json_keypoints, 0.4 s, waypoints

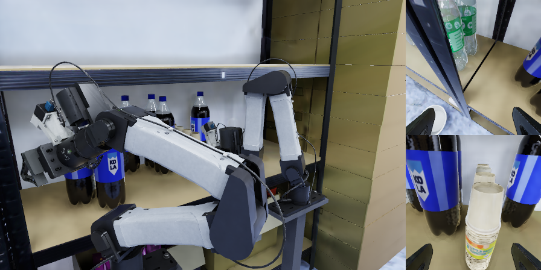R 359 -148 108, 99 6 -11, 7 -100 5, 91. L 171 370 217, 76 44 -47, 50 -87 -1, 92. Camera -472 413 437, 79 -55 -26, -57 -82 0
{"right": {"points": [239.5, -155.2, 121.1, 354.9, -92.4, 105.4, 362.4, -203.2, 111.0]}, "left": {"points": [79.6, 316.7, 273.7, 198.9, 321.1, 216.5, 143.4, 417.9, 217.1]}}

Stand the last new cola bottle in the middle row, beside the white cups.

{"right": {"points": [313.9, -346.2, 107.0, 388.8, -237.2, 99.9, 445.8, -333.8, 104.4]}, "left": {"points": [79.6, 316.7, 273.8, 199.0, 320.8, 216.6, 143.2, 418.2, 217.2]}}
